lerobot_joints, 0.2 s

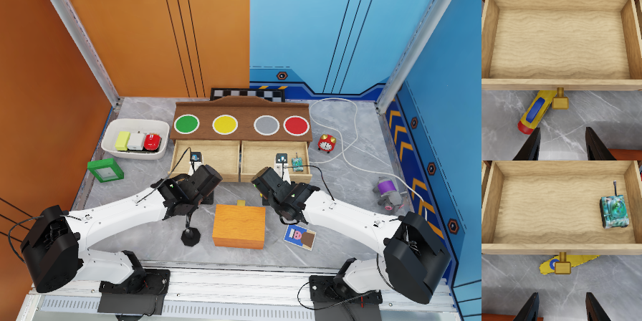R joints 49 80 50 -31 29 42, 269 -110 119, 64 1 -77, 1 -100 -1, 44. L joints -49 76 48 -32 -28 -41, 266 128 118, 63 1 -78, 1 -100 0, 44. Camera -134 -26 905, 54 4 -84, 4 -100 -2
{"right_j1.pos": 49.2, "right_j2.pos": 79.8, "right_j3.pos": 49.6, "right_j4.pos": -30.7, "right_j5.pos": 28.6, "right_j6.pos": 42.1, "right_grip.pos": 47, "left_j1.pos": -48.6, "left_j2.pos": 76.4, "left_j3.pos": 47.5, "left_j4.pos": -32.1, "left_j5.pos": -28.1, "left_j6.pos": -41.2, "left_grip.pos": 46}

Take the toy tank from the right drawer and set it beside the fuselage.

{"right_j1.pos": 49.3, "right_j2.pos": 79.2, "right_j3.pos": 49.9, "right_j4.pos": -31.9, "right_j5.pos": 29.6, "right_j6.pos": 42.5, "right_grip.pos": 47, "left_j1.pos": -48.9, "left_j2.pos": 75.7, "left_j3.pos": 48.1, "left_j4.pos": -33.6, "left_j5.pos": -29.5, "left_j6.pos": -41.7, "left_grip.pos": 46}
